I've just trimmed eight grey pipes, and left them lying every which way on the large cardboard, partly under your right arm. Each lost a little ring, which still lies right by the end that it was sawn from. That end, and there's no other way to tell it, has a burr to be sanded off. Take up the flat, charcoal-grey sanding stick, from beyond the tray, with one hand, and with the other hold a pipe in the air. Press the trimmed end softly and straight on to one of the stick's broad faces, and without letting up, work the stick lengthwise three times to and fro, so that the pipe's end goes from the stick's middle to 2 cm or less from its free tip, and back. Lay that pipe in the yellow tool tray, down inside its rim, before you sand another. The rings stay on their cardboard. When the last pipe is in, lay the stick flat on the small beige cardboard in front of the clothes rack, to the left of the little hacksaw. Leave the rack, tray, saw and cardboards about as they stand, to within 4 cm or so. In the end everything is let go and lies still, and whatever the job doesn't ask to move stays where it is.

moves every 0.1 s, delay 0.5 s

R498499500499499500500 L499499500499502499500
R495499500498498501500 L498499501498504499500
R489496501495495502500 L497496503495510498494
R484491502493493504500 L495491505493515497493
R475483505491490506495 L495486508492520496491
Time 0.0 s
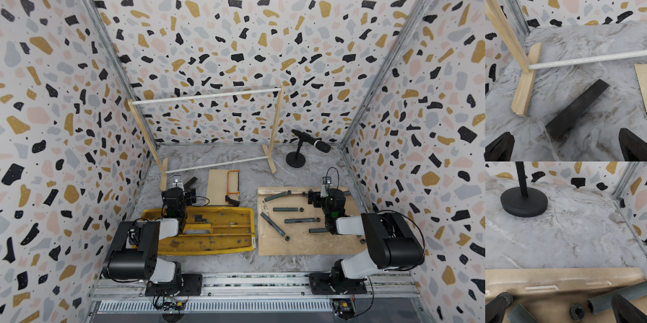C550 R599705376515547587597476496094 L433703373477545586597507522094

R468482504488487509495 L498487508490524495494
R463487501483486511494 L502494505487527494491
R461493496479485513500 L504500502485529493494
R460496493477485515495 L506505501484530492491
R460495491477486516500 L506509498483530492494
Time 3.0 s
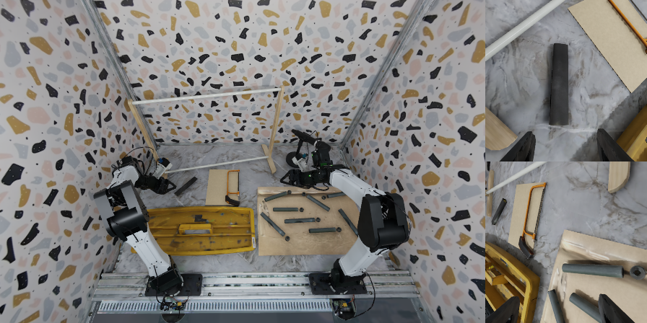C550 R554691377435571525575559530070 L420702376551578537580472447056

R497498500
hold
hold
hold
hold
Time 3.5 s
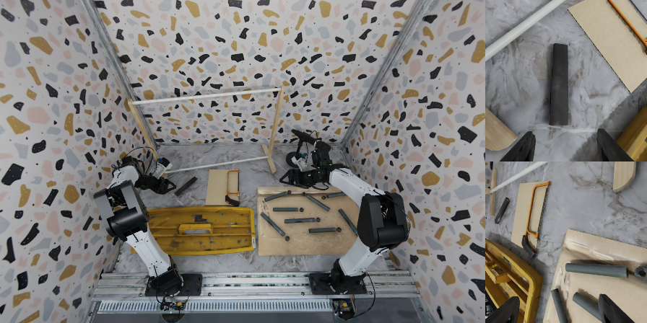C550 R552690377433571524574560530070 L420702376551578537580472447056

hold
L502503502
L504506504
L510514510499501501495
L514522515499500501495
L513520513
L511522511
L507523508
L507526507499499501500
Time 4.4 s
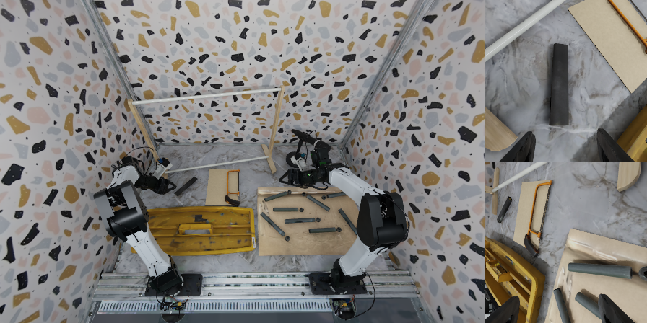C550 R552690377433570523574561530070 L420702376551578537580472447056

L507524506
L505521504
L503518502
L503517501
L503517500
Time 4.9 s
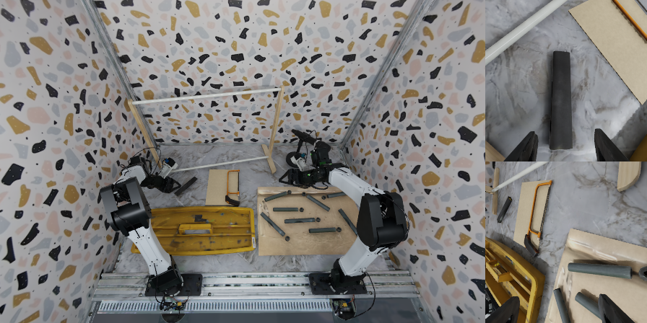C550 R552690377433570523574561530070 L425708381552577537580473446052

L504515499
L503515499
L503516498
L503515498
L503513497
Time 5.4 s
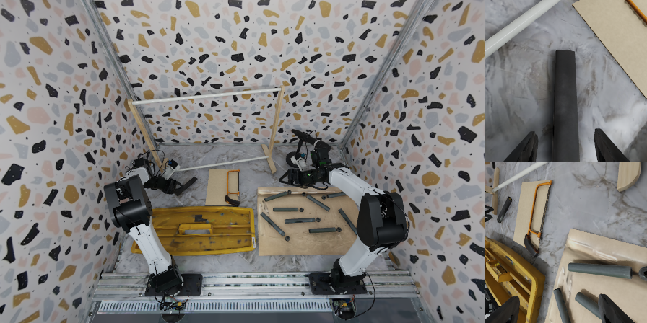C550 R552690377433570523574561530070 L426713383552577537579473446052

L503510497
L503509497
L503509497
L503509497
L502507497
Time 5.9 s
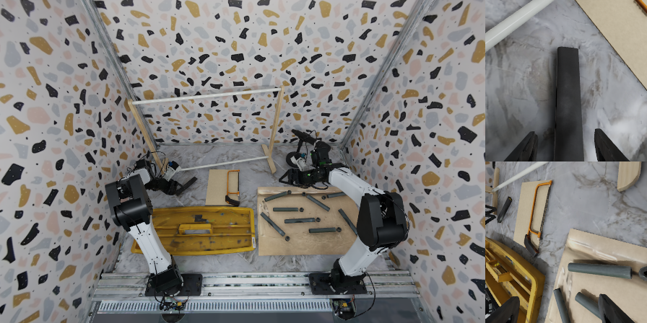C550 R552690377433570523574561530070 L426716383552577537579473446052

L501505498
L500503499
hold
hold
hold
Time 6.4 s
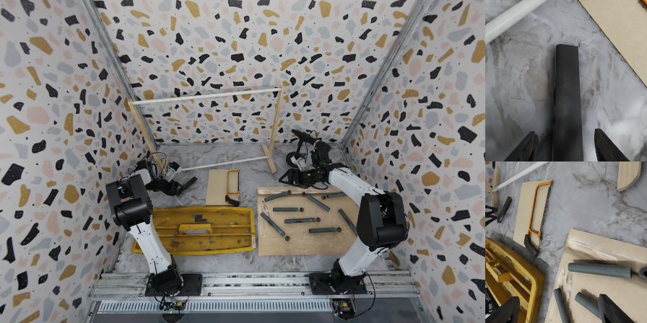C550 R552690377433570523574561530070 L426717383551578536580473446052

L500502500
L500505500
L500505500
L501503500
hold
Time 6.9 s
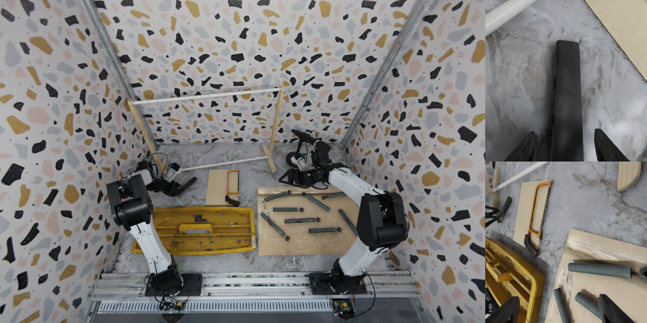C550 R552690377433570523574561530070 L426718383550578536580473447052

hold
hold
L500502500
L500504500
L500504500
L500503500
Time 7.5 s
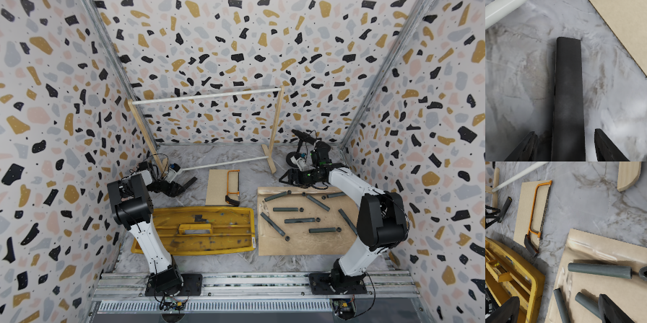C550 R552690377433570523574561530070 L427720383551579536580473447052

hold
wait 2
L500503499
L500505499
L500505499
L500504500
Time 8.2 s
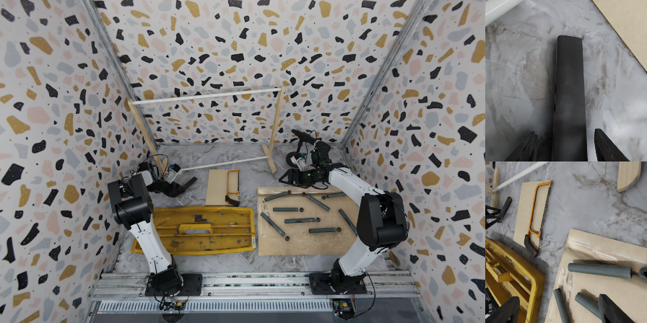C550 R552690377433570523574561530070 L427721383550578536580473447052

L500504499
L500504499
L500504499
L500504499
L500503499
L500503498
L500503498
L500503498
L500503498
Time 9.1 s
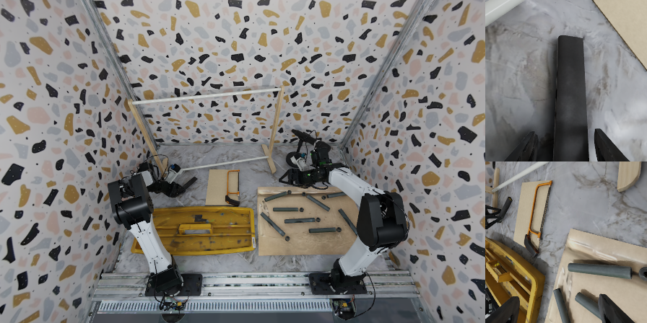C550 R552690377433570523574561530070 L427721383550578536580473447051

L500503498
L500503498
L500503498499500500460
L500503498499500500460
L501501497498500500466
L501501496498500500470
L501501496498500500470
L500500497498500500470
R498499500499500502500 L500495497
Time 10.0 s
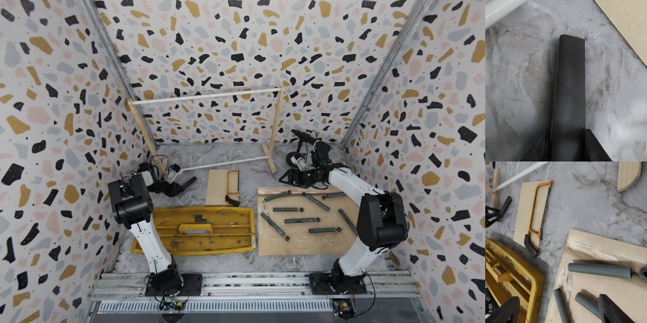C550 R552690377433570523574561530070 L426722384551578537580474446032

R496499500498500503500 L500490497
R490499500495500507500 L500475497
R484499499493499511500 L500460497
R484499498493498511500 L500459500
R479498497492498514494 L502446505504499502490
R475496497491498516494 L506435508507498502490
R474495498491498517500 L507430511509498503490
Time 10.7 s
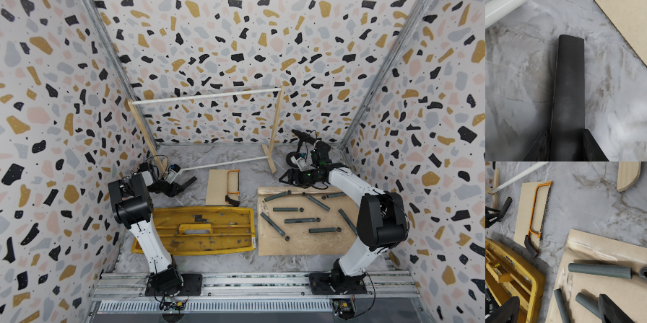C550 R552690377432570523573561530070 L427722383551578537580473447030

R473495497490498518500 L517433509510496503490
R473494497490498520500 L526442505509495503490
R473494497490498520500 L533450500507493502490
R473496495490499520494 L538458498506492502490
R474499493489499520494 L537463501507490502490
